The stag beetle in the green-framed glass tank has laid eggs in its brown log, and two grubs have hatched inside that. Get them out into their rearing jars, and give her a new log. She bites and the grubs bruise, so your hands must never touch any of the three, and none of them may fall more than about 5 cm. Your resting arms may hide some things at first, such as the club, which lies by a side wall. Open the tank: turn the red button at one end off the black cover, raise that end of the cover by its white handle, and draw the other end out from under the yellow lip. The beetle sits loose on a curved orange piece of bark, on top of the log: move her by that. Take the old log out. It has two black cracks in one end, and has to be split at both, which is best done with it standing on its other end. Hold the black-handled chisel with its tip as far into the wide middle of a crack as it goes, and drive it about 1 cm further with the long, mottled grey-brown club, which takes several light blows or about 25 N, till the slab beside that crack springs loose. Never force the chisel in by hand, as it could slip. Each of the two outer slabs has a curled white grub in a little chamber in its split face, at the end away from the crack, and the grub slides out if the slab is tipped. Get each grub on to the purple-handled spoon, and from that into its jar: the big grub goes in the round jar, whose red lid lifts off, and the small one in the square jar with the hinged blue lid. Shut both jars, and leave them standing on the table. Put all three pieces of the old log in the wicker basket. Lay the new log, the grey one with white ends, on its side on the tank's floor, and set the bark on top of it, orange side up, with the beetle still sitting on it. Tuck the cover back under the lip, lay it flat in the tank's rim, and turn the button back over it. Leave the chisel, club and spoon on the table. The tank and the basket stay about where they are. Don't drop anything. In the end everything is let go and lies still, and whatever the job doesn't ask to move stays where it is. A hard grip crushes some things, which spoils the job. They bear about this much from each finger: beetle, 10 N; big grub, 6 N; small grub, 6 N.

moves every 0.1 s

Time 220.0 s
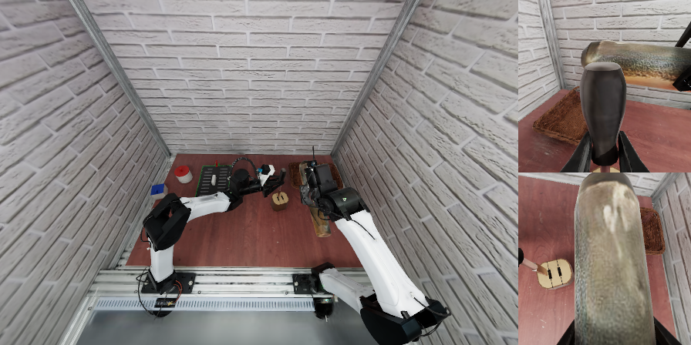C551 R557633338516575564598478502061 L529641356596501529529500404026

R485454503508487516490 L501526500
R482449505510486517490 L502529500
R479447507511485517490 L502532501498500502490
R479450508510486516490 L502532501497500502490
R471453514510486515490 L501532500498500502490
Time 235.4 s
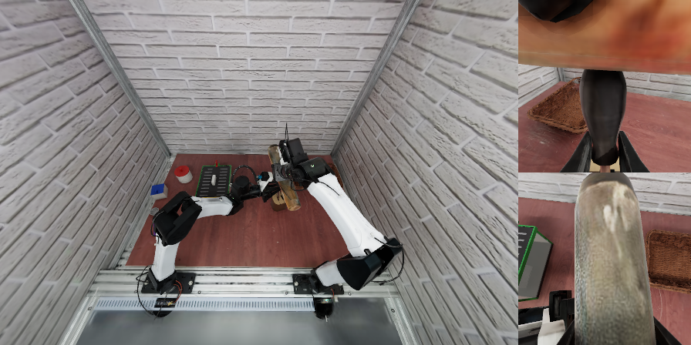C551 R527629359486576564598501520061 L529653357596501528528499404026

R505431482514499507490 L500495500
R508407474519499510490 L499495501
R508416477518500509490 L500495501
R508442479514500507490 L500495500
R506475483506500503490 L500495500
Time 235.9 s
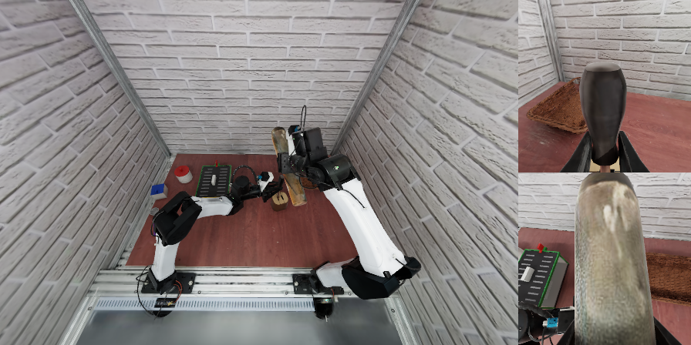C551 R528607356480563575598506521061 L529653357596501528528499404026

R503496490 L499495501
R501499494 L499495501
R501498496 L499495501
R500496496 L500496501
R500496497 L500495501
R500496497 L500495501
R500496497 L500495501
R500496497 L499496501
R500496497 L500496501
R500496497 L500496500
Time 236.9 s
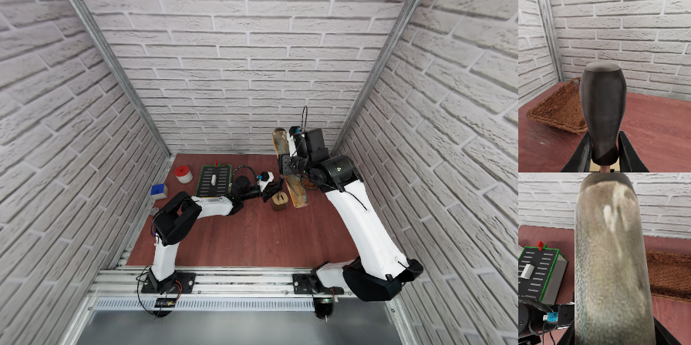C551 R529607354480564574597506522061 L529653357596501528528500404026

R501496497 L500495500
R502496498 L499496501
R502495498 L499496501
R502495498 L499496501
R502495498 L500496501
R501517502496501498490 L500495501
R501566506483501491490 L500496500
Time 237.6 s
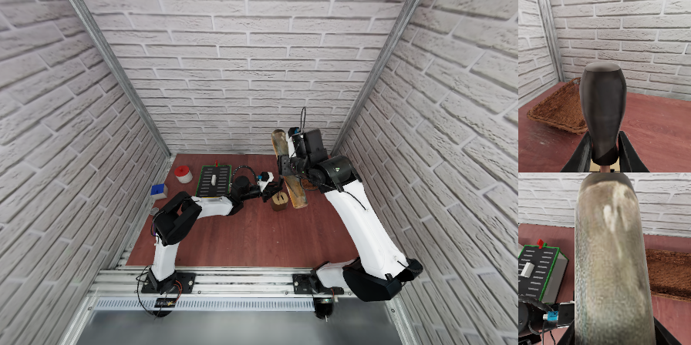C551 R528610354480566573597506522061 L529653357596501528528500404026

R503610505472501485490 L500495501
R505615502470501485490 L500496501
R505579501479501489490 L500496501
R505541498487500494490 L500491500503500498490
R507540491485500493490 L500491500504500498490
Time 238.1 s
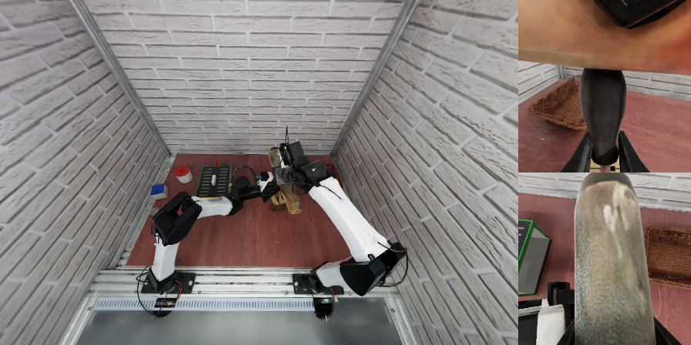C551 R527631356487577563598500520061 L529655357595502530530497405026

R507540489484499493490 L500491499504500498490
R507540489484499493490 L500491499504500498490
R507540489484499493490 L500491500504500498490
R507540489484500493490 L500491499504500498490
R507540489484500493490 L500491500504500498490
R507540489484500493490 L500491500504500498490
R507540489484499493490 L500491500504500498490
R507540489484499493490 L500491499504500498490
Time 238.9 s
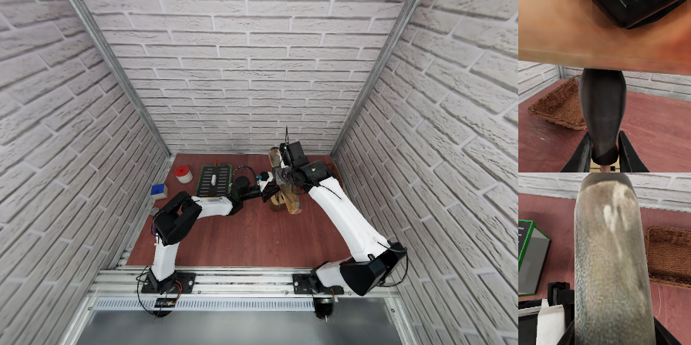C551 R527631357487576563598500520061 L529655357595502530530497405026

R507540489484499493490 L500491499504500498490
R507539489484500493490 L500491499504501498490
R507539489484500493490 L501491499504501499490
R500500500500500500490 L500491499504501499490
L501491499504501499490
L501491499504501499490
R500502500 L501491499504500498490
R501487498502500502490 L501491499504500498490
R501453493509500506490 L500491500504500498490
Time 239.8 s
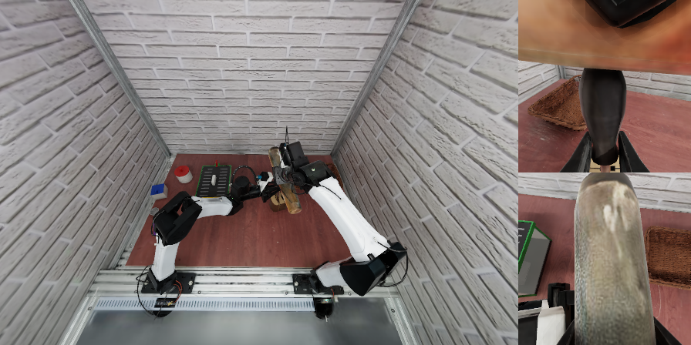C551 R527631357487576563598500520061 L529655357596502529529497404026

R504420486516499509490 L500491500504500498490
R506407483520500511490 L500491500503500498490
R505422486518500510490 L500491500503500498490
R505449487512500507490 L500491501502500498490
R504474490506500503490 L500491501502500498490
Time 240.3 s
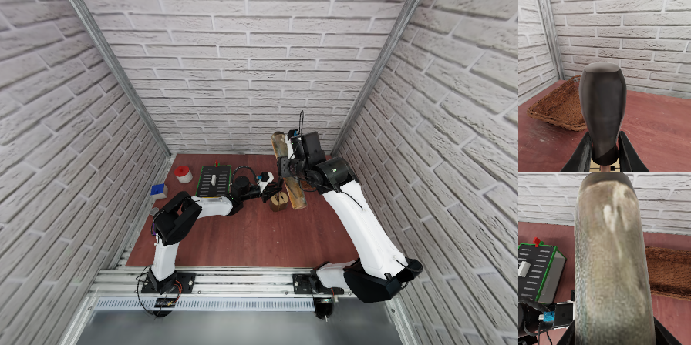C551 R529611354481566573598505521061 L529655357596502528528499404026

R501484494504500502490 L500491501
R501484496504500502490 L500491501
R500482497505500503490 L501491501
R500482498505500503490 L501491501
R500481498506500503490 L501491501
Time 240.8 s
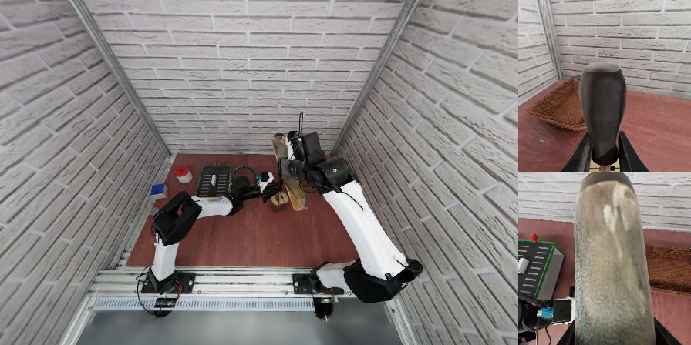C551 R529612353481567572598505521061 L529655357596502528528499404026

R500481498506500503490 L500491501
R500481499506500503490 L500491501
R500481499506500503490 L500491501
R500481499506500503490 L500491501
R500481498506500503490 L501491501
R500481498506500503490 L501492501
R513482492506500503490 L500485500
R527483486506500503490 L500479500501500499490
R536484480506500503490 L500474500500500500490
R543485478506500501490 L500465500
R540487477505499500490 L499457499
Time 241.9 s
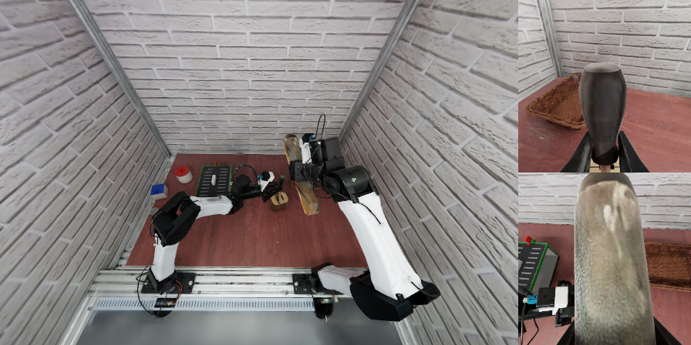C551 R539610349483565574598507517061 L529655357596505528528498404026

R535493478503497499490 L499449499502500497490
R530507480500498496490 L499444500504500495490
R527518481498498494490 L499438500506500494490
R523522483497499493490 L498435499507499492490
R518527487496501490490 L498435499508499491490
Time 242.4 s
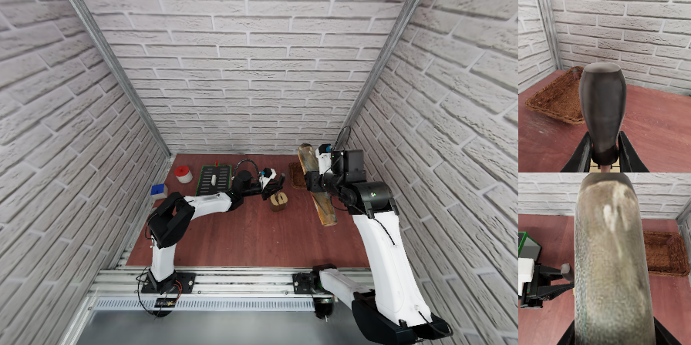C551 R554616341489569572599502513061 L529652357595513528529494404026

R513530491496504488490 L498436499509499491490
R510527495497504488490 L498439499509500491490
R509528498498506487490 L498440498509500490490
R511527501499509485490 L498441498509500490490
R510520502501509487490 L498441498509500490490
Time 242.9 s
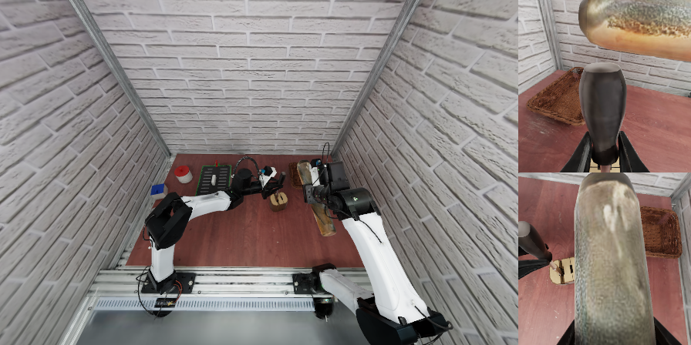C551 R556633337503578563599488511061 L529650357595514528529494404026

R512522502500510487490 L498441498510500490490
R514520503501512487490 L498441498510500489490
R514522503501512487490 L497441498510500489490
R512514502501509490490 L498441498510500489490
R512511503501509491490 L498441498510500489490
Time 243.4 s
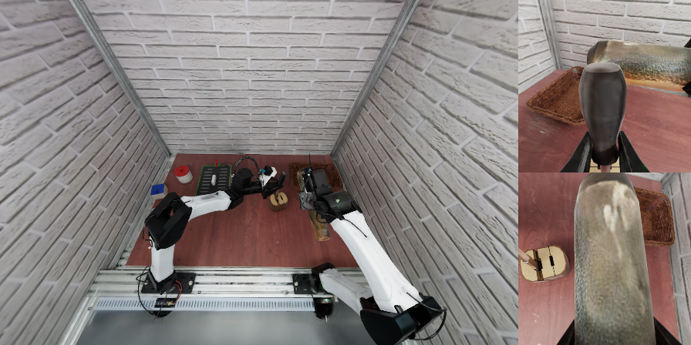C551 R558643336517579558597476505061 L529650357595514528529494404026

R511508503501508491490 L498441498510500489490
R510510503500508491490 L498441498510500489490
R510512501499507491490 L498441498510500489490
R511510500499507492490 L498445498509500490490
R511508499500506492490 L498460498507500492490
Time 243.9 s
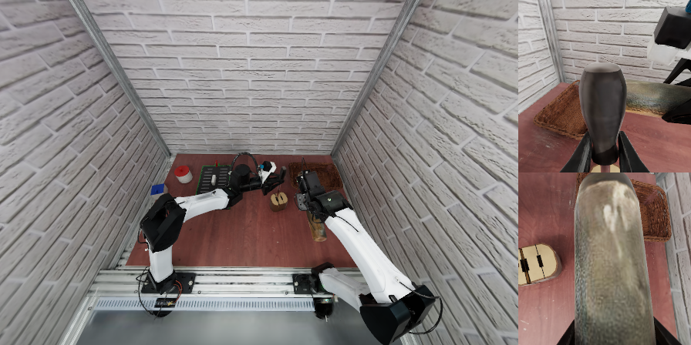C551 R558648337523579556596471501061 L529640357596508528528497404026

R511506499500506492490 L499481499504500495490
R510506499500506492490
R510507499499506492490 L501507501
R510504499499505492490 L501507501
R511502499500504493490 L501507501
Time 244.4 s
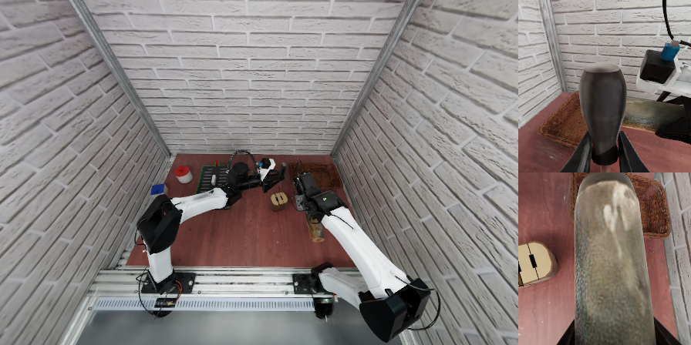C551 R559651337527579555595468499061 L529634357596502529529501404026

R511499498500504493490 L501507500
R510498498500504494490 L501508500
R510498497500504494490 L501509501
R510498497500503494490 L501510501
R510498497500503494490 L501510501
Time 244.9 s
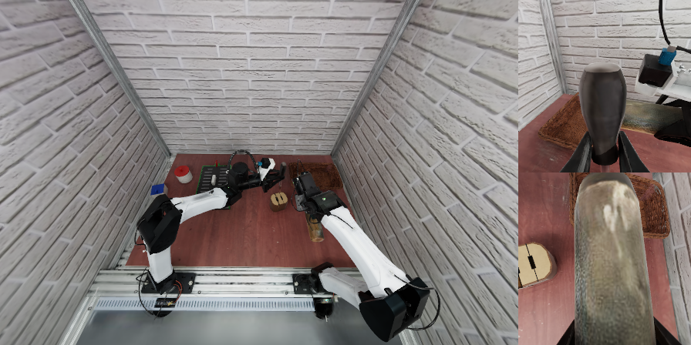C551 R559651337528579555595468498061 L529633357596501529529501404026

R510498497500503494490 L501510500
R510498497500503494490 L501510500
R510498497500503494490 L501510501
R510498497500503493490 L501511501
R509499497499503494490 L501511501
R507500497499502495490 L501510500
R506501497498502497490 L501511500
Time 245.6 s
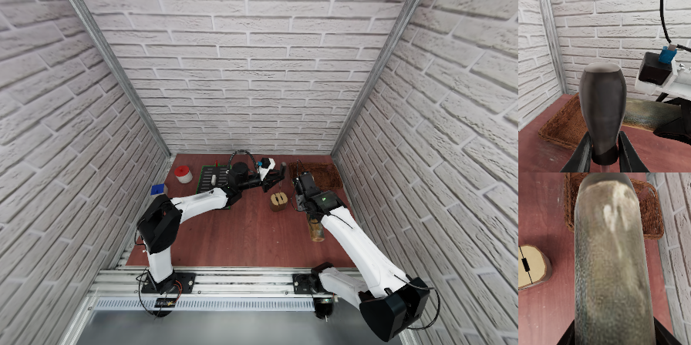C551 R560651338531577555594465496061 L529633357596501529529501404026

R505501496498501497490 L501511500
R505501496498501497490 L501511500
R505501496498501497490 L501511501
R505501496498501497490 L501511501
R505501497498501497490 L501511500
R505501497498501497490 L501511501
R505501497498501497490 L501511501
R504501497498501497490 L501511501
R504501497498501497490 L501511501
R504501497498501498490 L501511501
R504501497498501498490 L501510500
R504501497 L501510500
R504501497 L501510500
R504501497 L501509501
R504501497 L501509501
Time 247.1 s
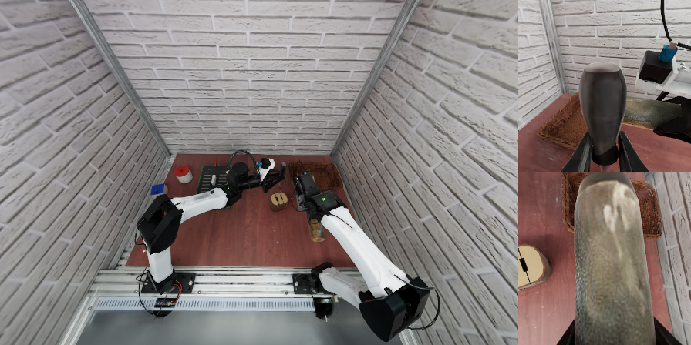C551 R560651337532577555593465496061 L529633357596501529529501404026

R504501497 L501508500
R503501497 L500506500
R503500498 L500505500
R502500499 L500504500
L500504500
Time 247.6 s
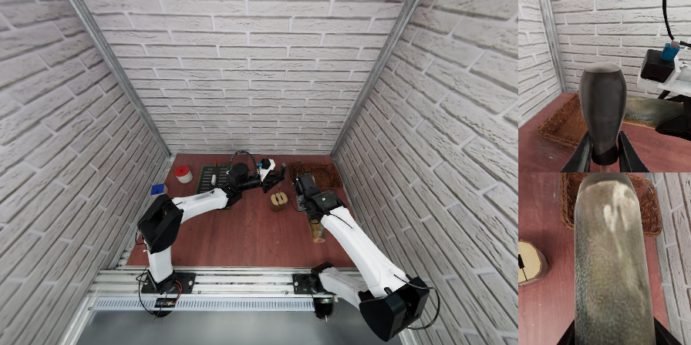C551 R561651337533578554593463496061 L529634357596502529529500404026

L501504500
L500503500
L501503500
L501503500
L500503500
L500503500
L506505502
L511506503
L514507504499499500490
L514501504
L511495502
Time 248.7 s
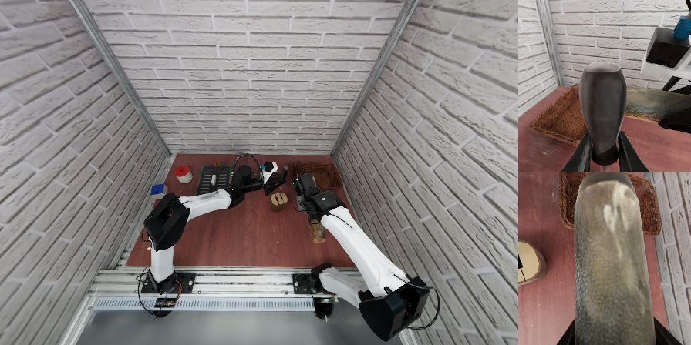C551 R561651337533578554593463496061 L532640357596505528528498404026

L507492503502499498490
L505493504503498498490
L505496504502498498490
L506497504502498498490
L505496503502499498490
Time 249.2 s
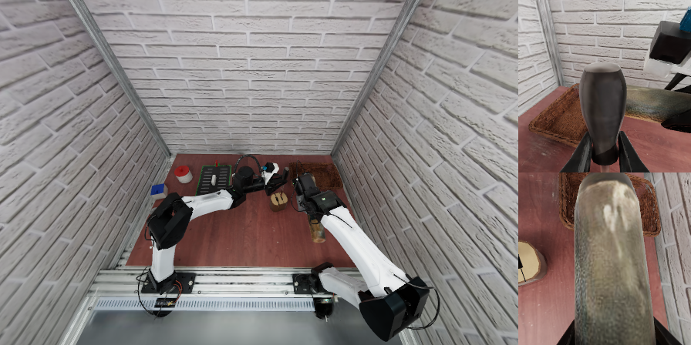C551 R561651337533578554593463496061 L533642358596504528528498404026

L504493503502499498490
L503491502502499498490
L503490502502499498490
L503490502502499498490
L503491502
L503491502
L503491502
L503492502
L503492502
L503492502
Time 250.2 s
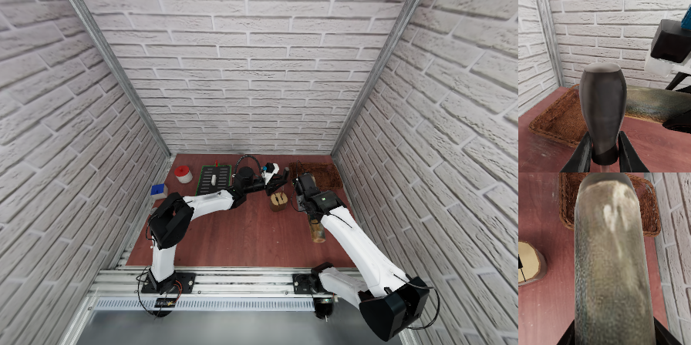C551 R561651337533578554593463496061 L533642358596504528528498404026

L503492502
L503492502
L502493501
L501497501
hold
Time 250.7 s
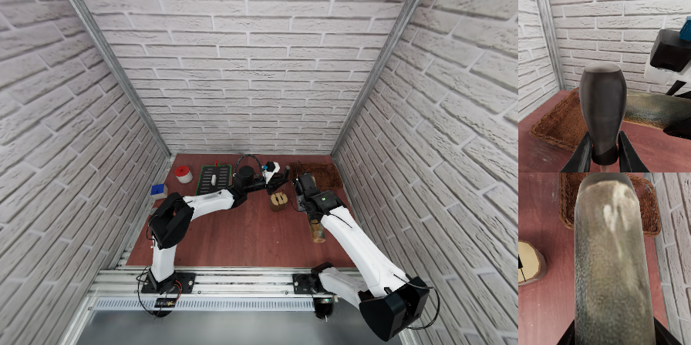C551 R561651337533578554593463496061 L534640359596502529529499404026

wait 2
R498484502503497504490 L500505499
R496469503506494508490 L500509498500500502490
R495462503507492510490 L500512497
R493455503509489513490 L500515497499500503490
R491454501508487514490 L500518498499500503490
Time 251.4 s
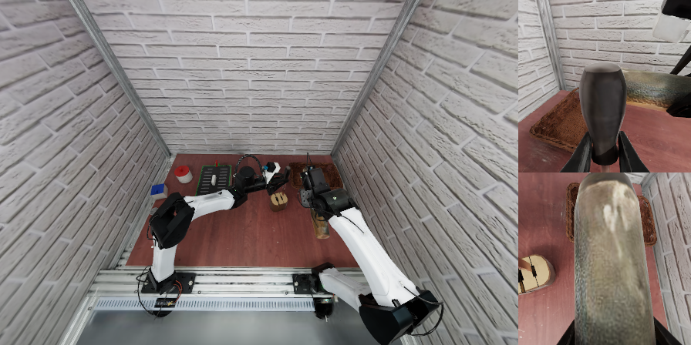C551 R562640338526576560596471496061 L534640358596502529529499404026

R489460500507487514490 L499519498499499503490
R486459501507485515490 L498520498499499503490
R483458501508484516490 L498520498
R483459501508484515490 L498520498
R480455504510483515490 L498521498
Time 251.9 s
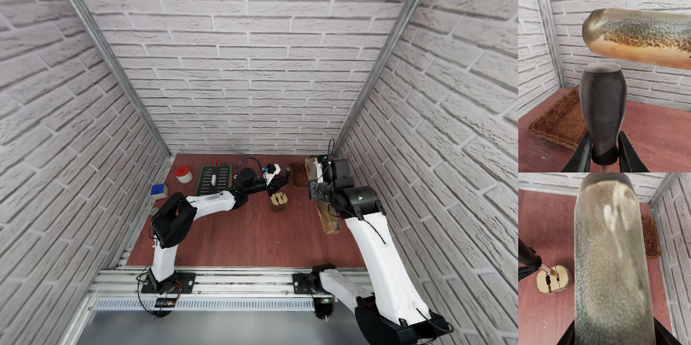C551 R562625338510573567599485503061 L535643359595503530530499405026

R477453506510482516490 L498521497
R476457507510483516490 L498520497
R468460514510484515490 L498520497
R460464519509484514490 L498520497
R460469520508485513490 L497519497
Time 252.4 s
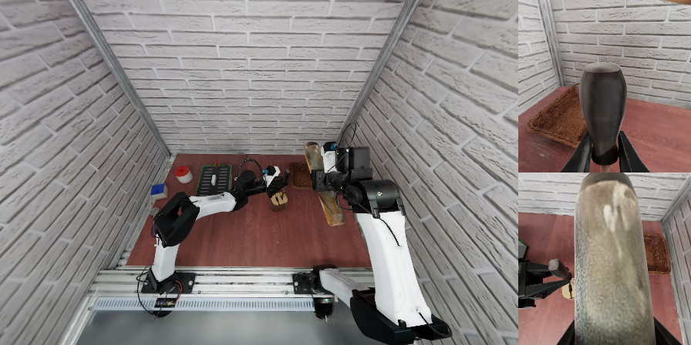C551 R559612341496569573599495510061 L535646359595502530530499405026

R455475523507487511490 L497520497
R454480522507490510490 L497523497499501503490
R455482523507492508490 L498524497498501503490
R468483518507494508490 L498525497498501504490
R475482518508497507490 L497526497497500505490
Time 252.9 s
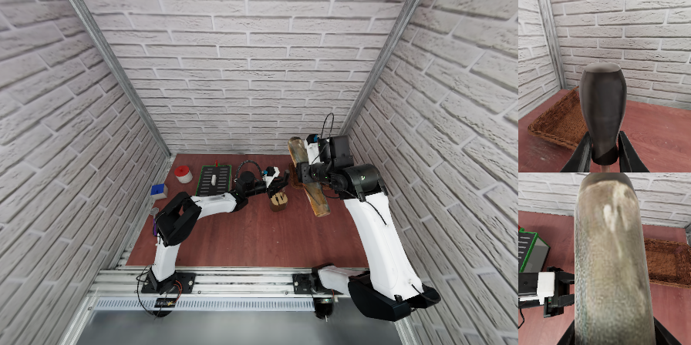C551 R545611347486570570598500519061 L535646359595499530530501405026

R478480517509497507490 L497527497497500505490
R475478517510497507490 L497528497496501505490
R474479517510496507490 L497529497496501506490
R477480516509496507490 L497529497496500506490
R479480516509496507490 L497530497496500506490
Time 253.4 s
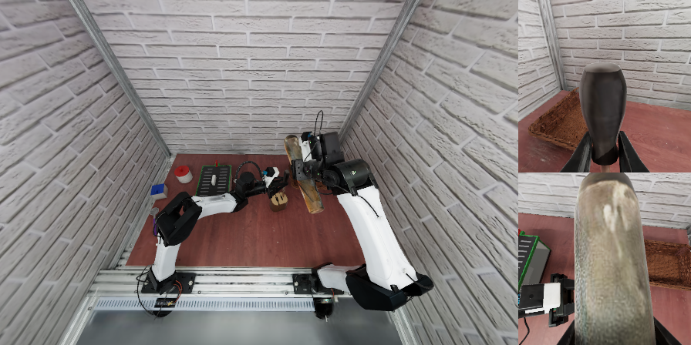C551 R541610350487570571598500518061 L535646358595498530530501405026

R480479515510496507490 L498531497496500506490
R479480514509496507490 L498531498495500506490
R478480514509495507490 L498531498495500507490
R480480513509496507490 L498532498495500507490
R483481511509496507490 L498532498495501507490
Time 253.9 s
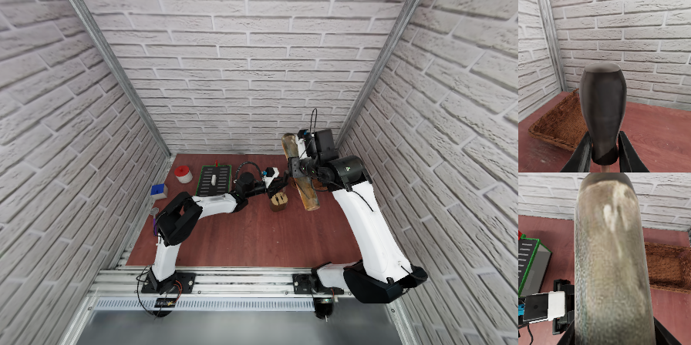C551 R538610352488569571598499518061 L535646358595497530530502405026

R485481509509496507490 L497532498495500507490
R486481508509495507490 L498531498495500507490
R486481508509495507490 L498532498495500507490
R485481508509495507490 L497532498495500507490
R485481508509495507490 L497532498495500507490
R486481508509495507490 L497532498494500507490
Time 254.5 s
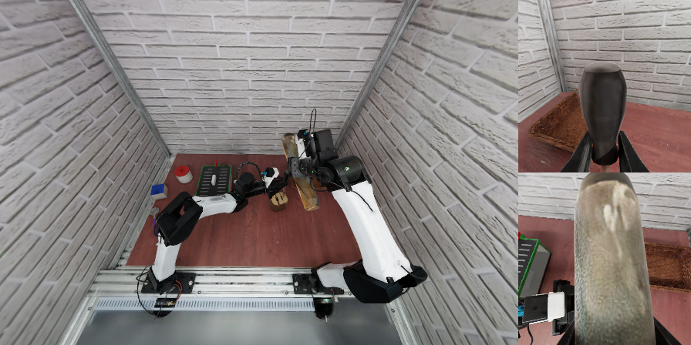C551 R539610352488569571598499517061 L535646358595497530530502405026

R485481508509495507490 L497531498494500507490
R485481508509495507490 L498531497494501507490
R485481508509495507490 L497532498494500507490
R485481508509495507490 L497531498494500507490
R485481508509495507490 L497532498494500507490
R486482508508495507490 L498532498494500507490
R489484506507496506490 L497532498494500507490
R493487504506497505490 L497531498494500507490
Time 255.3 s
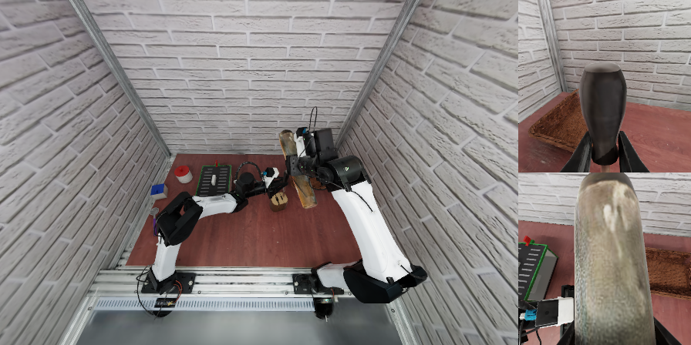C551 R536608354484566573598502520061 L535646358595497530530502405026

R495489503505498503490 L497532498494500507490
R496490503504499503490 L497532498494500507490
R497491502504499503490 L497532498494500507490
R497491502504499502490 L497532498494500507490
R497491502504499502490 L498532498494500507490
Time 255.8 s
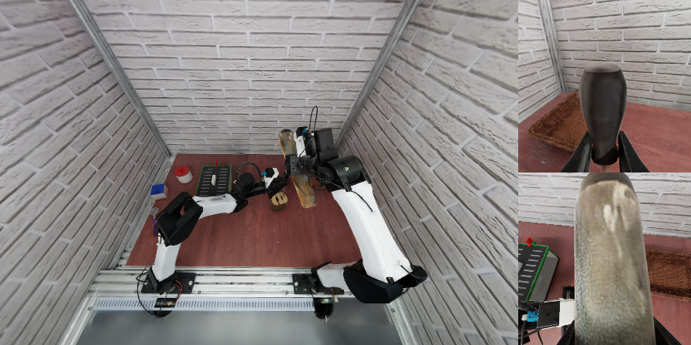C551 R536608354483566573598503520061 L535646358595496530530502405026

R497491502504499502490 L498531498494500508490
R497491502504499502490 L499530499494500508490
R497491502504499502490 L499530499494500508490
R498491502504499502490 L499530499494500508490
R498493501503499502490 L499530499494500508490
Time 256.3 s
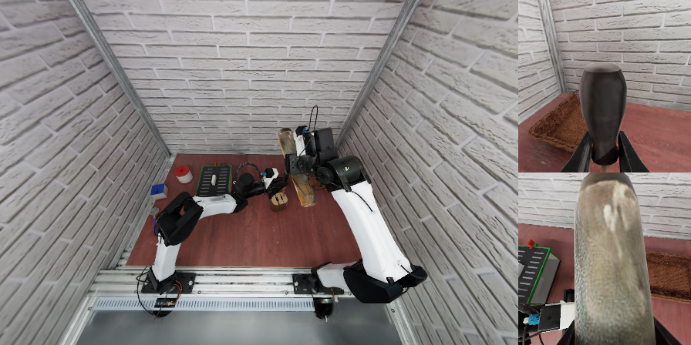C551 R535607354482564574598503521061 L534646358595496530530503405026

R499494500 L499530499494500508490
R500495499 L499530499494500508490
R500496499 L499530499494500508490
R500496499 L499530499493500508490
R500496499 L499530500493501508490
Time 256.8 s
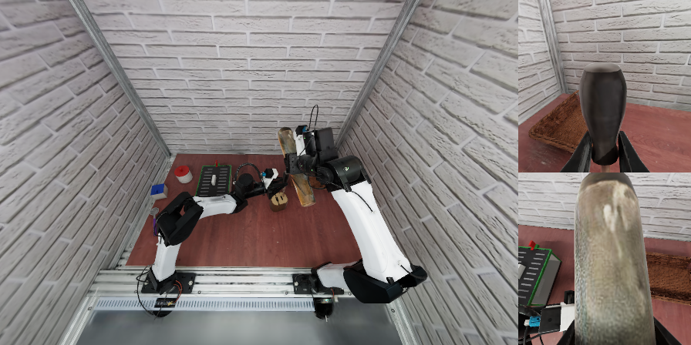C551 R535607355482564575598503521061 L534646358595495530530503405026

R500496499 L500530500493500509490
R500496499 L500530500493500509490
R501496499 L500530500493501509490
R501496499 L500530500493501509490
R501496499 L500530500493500509490
R501497499 L500530500493500508490
R500500500500500500490 L500500500500500500490
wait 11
R501498499
R502497499501500500490
R501497499
R502497499
R502497499
R501497499
R501497499
R502497499
R502497499
R501497499
R502497499
R502497499
R501497499
R502497499
R502497499
R501497499
R502497499 L500500500
R502497499
R501497499
R502497499
R502497499
R501497499
R502497499
R502497499
R501497499
R502497499
R502497499
R501497499
R502497499
R502497499
R501497499
R502497499
R514498490 L500494500
R526498482 L500489500
R536500474 L500485500
R530504479 L500485500
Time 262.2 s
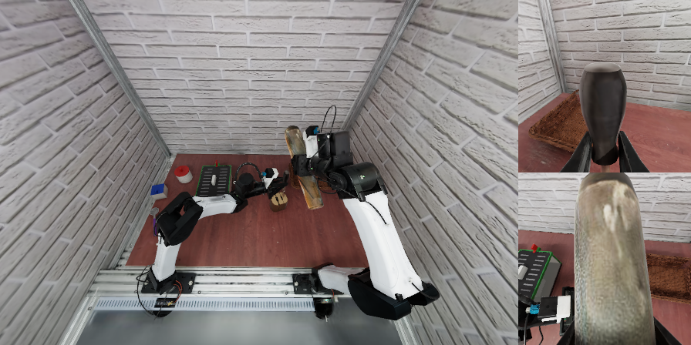C551 R540603351480560577598505521061 L534646358595496530530503405026

R527515480496499497490 L499483499
R524527481493498495490 L499480499
R528538479490499494490 L498478499
R526546481488502491490 L499477498
R519551484488504489490 L498477498502500497490
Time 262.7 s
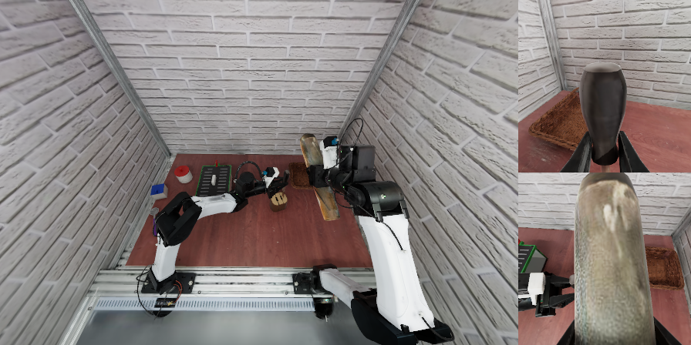C551 R554607342488561578599501515061 L535646358595499530530502405026

R514555488487504487490 L498476498502500497490
R512560493486507486490 L498476498503500497490
R511558497487509484490 L498476498503500497490
R510554499489510484490 L498476498503500497490
R512552500490512484490 L499475498503500496490
